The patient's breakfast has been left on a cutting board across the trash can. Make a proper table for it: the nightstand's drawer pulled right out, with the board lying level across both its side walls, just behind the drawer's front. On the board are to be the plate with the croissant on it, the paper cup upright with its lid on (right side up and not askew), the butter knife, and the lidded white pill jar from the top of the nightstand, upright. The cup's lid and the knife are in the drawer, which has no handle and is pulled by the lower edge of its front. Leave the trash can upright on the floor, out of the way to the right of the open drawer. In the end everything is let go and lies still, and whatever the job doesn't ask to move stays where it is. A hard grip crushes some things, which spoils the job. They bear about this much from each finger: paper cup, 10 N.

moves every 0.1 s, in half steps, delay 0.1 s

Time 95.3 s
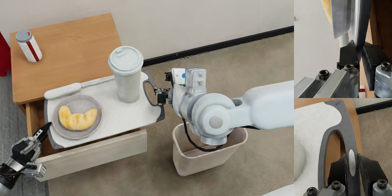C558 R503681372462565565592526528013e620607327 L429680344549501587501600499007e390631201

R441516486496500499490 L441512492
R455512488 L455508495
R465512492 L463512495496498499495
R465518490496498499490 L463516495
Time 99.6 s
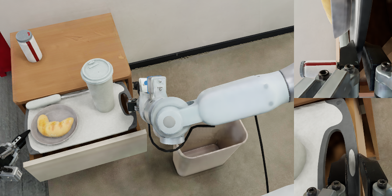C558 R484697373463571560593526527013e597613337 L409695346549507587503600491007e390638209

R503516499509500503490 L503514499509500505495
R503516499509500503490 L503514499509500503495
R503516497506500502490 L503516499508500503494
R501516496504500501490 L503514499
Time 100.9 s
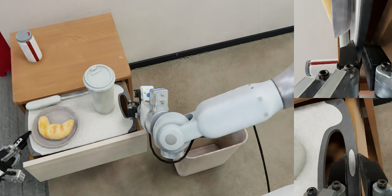C558 R483702373461564566592527529013e595617338 L409699346548501588499600500007e390642212

hold
hold
L500500500500500500506
hold
L500498500500500500514
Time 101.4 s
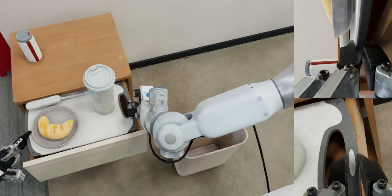C558 R483702373461564566592527529013e595617338 L409699346548501588499600500007e390642212

L500496500
L498496499
L499500497497502501496
L491502495
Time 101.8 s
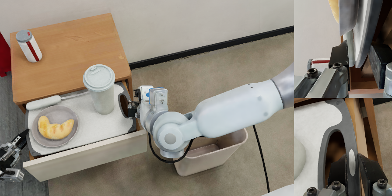C558 R483702373461564566592527529013e595617338 L408697346548500588500600500018e390642212

L484500492
L473496493
L469496493500498500500
L470490494498496493508
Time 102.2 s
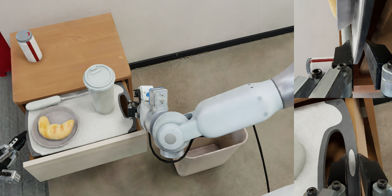C558 R483702373461564566592527529013e595617338 L406698345548501588500600499014e390641211

L473482493496494488508
R500500500502500501514 L481476493491492482517e495472485
R501498498 L491468495490490475513e495468479
R505490493499500502512 L501466498487492472520
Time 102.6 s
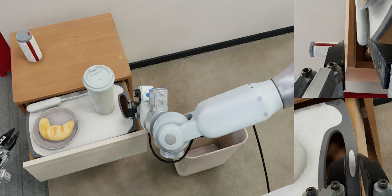C558 R483702373461564566592527529023e595617338 L399691344541498591514599495031e390637208

R508484490 L504464501485492469514
R510470489 L504462514485490469517
R514462484 L506468525485490469511
R524462485506496502505 L511470542487490470511
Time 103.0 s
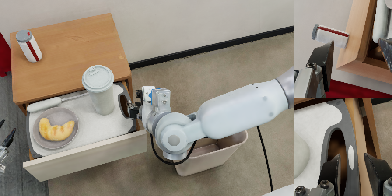C558 R485699371461565565592527529026e598616337 L397684347534500594535593488049e389633205

R536466489508494501505 L508472554487490470507
R556480497508492501508 L510472561488490468508
R565482502511488504505 L508474562487490470505
R577490504512488502508 L508476560489490471508
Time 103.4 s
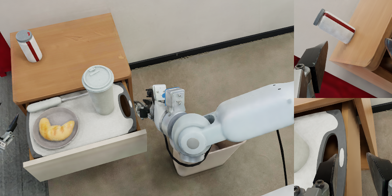C558 R493692370456560567590527536033e608613333 L397679358525502597558580484060e389633207

R576492501512488502506 L507472558489490471506
R550496503506492502500 L511484536493496483500
R550498503506492500507 L508480537493496483505
R559488506512488502506 L501484551488490474505
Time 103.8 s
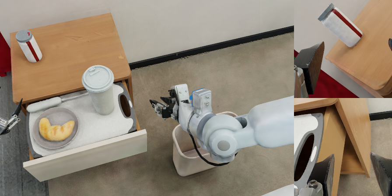C558 R505690370448553567585525547042e628613322 L397675369518506598575564483067e389634212

R554498504508496503500 L507480539493494485500e502516518
R545498503506496502505 L507480539493496483505e502518518
R546492502509490503500 L499484551489490473505
R548496509508496503500 L503476563487488470507
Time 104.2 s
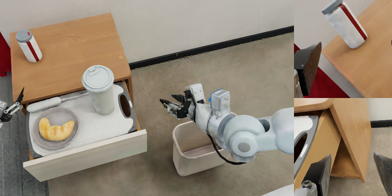C558 R514690371443549566582524553047e638614312 L397671377513510599584552484073e389636216

R532498505504498501500 L502472560487490470505
R514494503 L502482535493494483500
R509498505 L499490532493492483500
R501498503 L498502535490490475500
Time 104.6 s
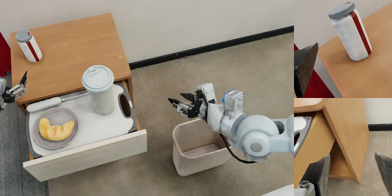C558 R519689371441547566580523555049e645615305 L396668388507517598594531488078e390638224

R503498503 L504494529495494483500
R503498503 L497504520493494485500
R503498503 L497514520490492481500
L501510522493492483500
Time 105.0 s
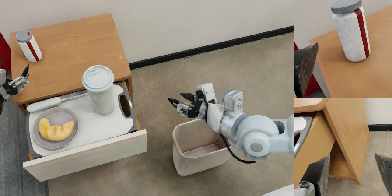C558 R520689371441547566580523555049e645615305 L397668393505521598598518491078e390639228

L500506511497496490500
L497508508496496492500
L497514509493496489500
L502514511494496487500
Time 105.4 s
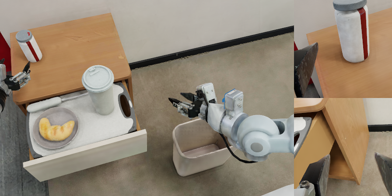C558 R520689371442547566580523555049e645615305 L397669395503524597599509494078e391640231

L500508511495496490500
L499508508496496492500
L499508508496496492500e506514508
L498506506
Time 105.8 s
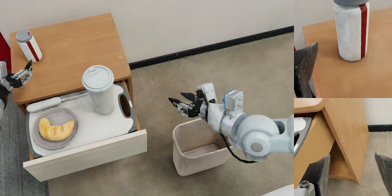C558 R520689372442546567580523555049e645615305 L397671397503526596600501497078e391641233

L499504502
L498504499
L501506498
L501506498
L500506500
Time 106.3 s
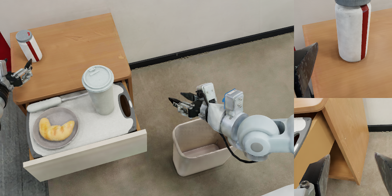C558 R520689372442546567580523555049e645615305 L397671398502527596600500498078e392643234

hold
hold
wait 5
L500502506
L502504513
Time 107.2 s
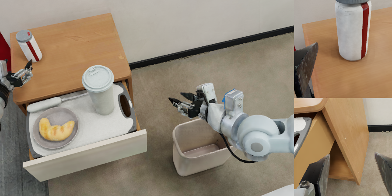C558 R520689372442546567580523555049e645615305 L397672398502527596600500498078e392643234

L502506530
L499508544
L498510552
L495510551
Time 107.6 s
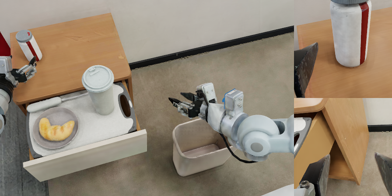C558 R520689372442546567580523555049e645615305 L398674405503528596600500497078e394645240

L492504533
L491502526
L493502527
L501502528
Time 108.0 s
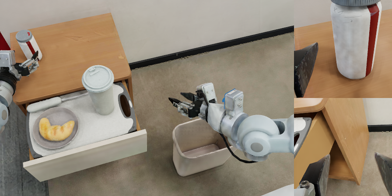C558 R520689372442546567580523555049e645615305 L397676412502528596600500498078e397646248

L496500518
L495498515
L497498516
L499498515
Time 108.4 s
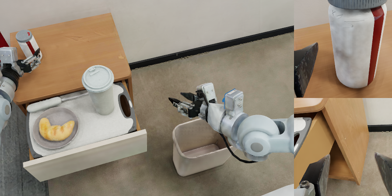C558 R520689372442546567580523555049e645615305 L397677416502528596600500498078e399647252

L497500514
L497498509
L499496510
L498496512
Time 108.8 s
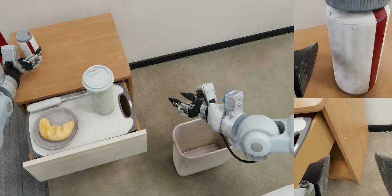C558 R520689372442546567580523555049e645615305 L397678418502528596600500498078e400647254

L499496508502500501460e506508506
L497496503502500501460e504508501
L496498499500500500460
L498498499500500500475
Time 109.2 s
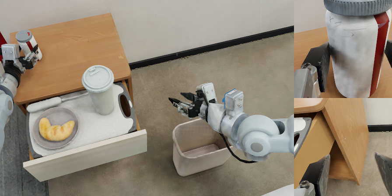C558 R520689372442546567580523555049e645615305 L397678419502527596600500497052e401648255

L498498499500500500474
L498498499500500500474
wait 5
L500494500
L500488500
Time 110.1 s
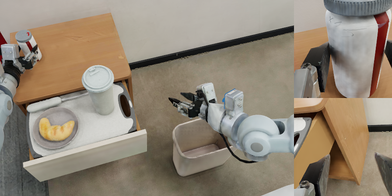C558 R520689372442546567580523555049e645615305 L397678419502527596600500497052e401648255

L507478492
L512468483
L522464463
L531464447
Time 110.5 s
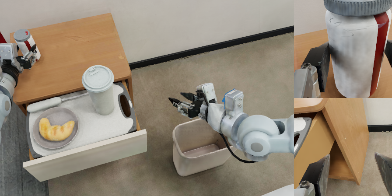C558 R520689372442546567580523555049e645615305 L398674416502528596600500498052e399647252

L531478460
L538486458
L538488446
L542488436500504500490
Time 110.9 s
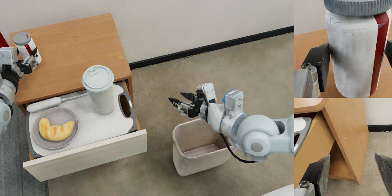C558 R520689372442546567580523555049e645615305 L402669406502527596600500498052e395645242

L550492437501506498490e488506443
L547494438501506498490e490508444
L547498438500506500490
L532498463
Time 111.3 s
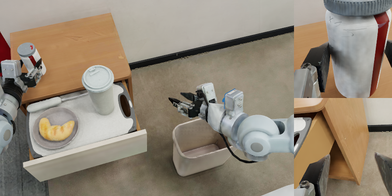C558 R520689372442546567580523555049e645615305 L410668393504527596600500495052e392645230

L534498463501504498490
L538498448501506498490
L544500437500506500490
L530500462
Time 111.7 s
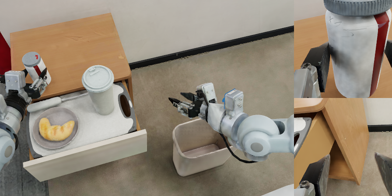C558 R520689372442546567580523555049e645615305 L417667382507527596600500492052e390642221

L534500463501504498490
L535500449501504498490
L546502438500506500490
L533500461
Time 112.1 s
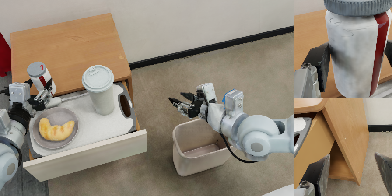C558 R520689372442546567580523555049e645615305 L422667374510527596600500490052e390640214

L536504464500506500490
L542502453
L551506446498506499490e503492463
L564506453499508497490e504498472
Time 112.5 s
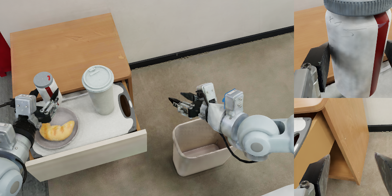C558 R520689372442546567580523555049e645615305 L429667365512527595599501487052e390636208

L566508458
L567508460500504500490
L572512466500506500490
L572514470501506498490
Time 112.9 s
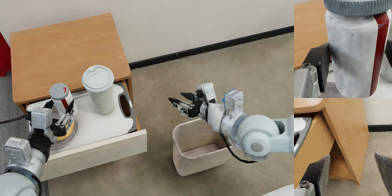C558 R520689372442546567580523555049e645615305 L441669357515527595599501484052e390636204

L569514474
L561526477501504498490
L554534479
L535530485498504499490
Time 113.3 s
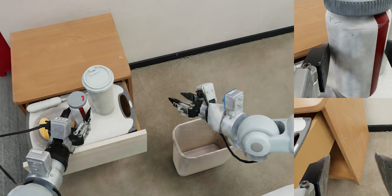C558 R520689372442546567580523555049e645615305 L453672352518526595598501482052e390639205

L518528491
L505532498
L505538498
L503530499
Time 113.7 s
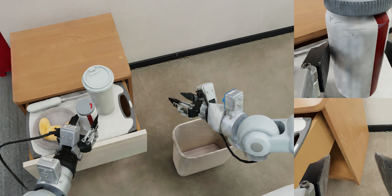C558 R520689372442546567580523555049e645615305 L457679351519527594598501480052e391641206

L500524500
L500520500
L500516500
L500516500
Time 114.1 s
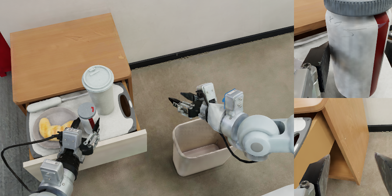C558 R520689372442546567580523555049e645615305 L457683351519527594598501480052e391643206

L500516500
L502514501
L502510501
L500508500
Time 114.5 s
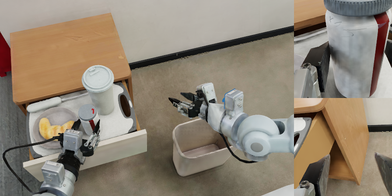C558 R520689372442546567580523555049e645615305 L457685351519527594598501480052e391644207

L501506498
hold
hold
hold
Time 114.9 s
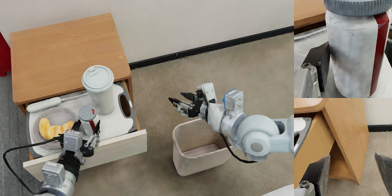C558 R520689372442546567580523555049e645615305 L457686351519527594598500480052e391644207

L502502501500500500518
L502502501500500500518
L500502500498500499515
L498500499498498499505
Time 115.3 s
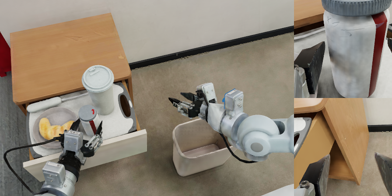C558 R520689372442546567580523555049e645615305 L457686351519527594598500480066e391644207

hold
hold
hold
L499498496
L499496491
